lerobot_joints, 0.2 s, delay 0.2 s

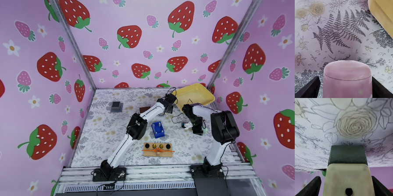R joints 12 107 67 -68 31 -56, 266 -334 58, -16 -55 -82, 96 -27 0, 77. L joints -45 150 137 -50 -16 -26, 463 -89 52, 50 -12 -86, -25 -97 -1, 78. Camera -128 76 911, 64 -2 -77, -3 -100 0
{"right_j1.pos": 12.4, "right_j2.pos": 107.0, "right_j3.pos": 66.6, "right_j4.pos": -68.4, "right_j5.pos": 31.0, "right_j6.pos": -56.4, "right_grip.pos": 86, "left_j1.pos": -45.3, "left_j2.pos": 149.9, "left_j3.pos": 136.5, "left_j4.pos": -49.7, "left_j5.pos": -15.8, "left_j6.pos": -26.4, "left_grip.pos": 87}

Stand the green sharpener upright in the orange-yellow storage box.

{"right_j1.pos": 15.5, "right_j2.pos": 106.3, "right_j3.pos": 74.2, "right_j4.pos": -75.7, "right_j5.pos": 30.1, "right_j6.pos": -54.6, "right_grip.pos": 87, "left_j1.pos": -47.1, "left_j2.pos": 144.3, "left_j3.pos": 135.1, "left_j4.pos": -51.2, "left_j5.pos": -16.4, "left_j6.pos": -26.9, "left_grip.pos": 87}
